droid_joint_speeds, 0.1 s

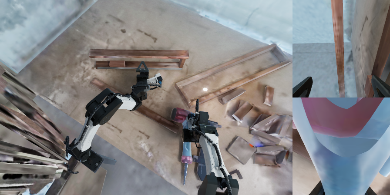R joints 24 124 92 -53 -10 -7, 379 -110 31, 1 19 -98, 53 -84 -16, 44. L joints -13 133 69 66 -44 93, 569 301 139, 85 52 3, 2 3 -100, 94. Camera 119 -9 955, 34 21 -92, 54 -84 0

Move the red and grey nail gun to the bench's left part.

[-0.01, 0.08, 0.26, -0.34, 0.00, 0.01, 1.00, 0.00, 0.00, 0.00, 0.00, 0.00, 0.00, 0.00]
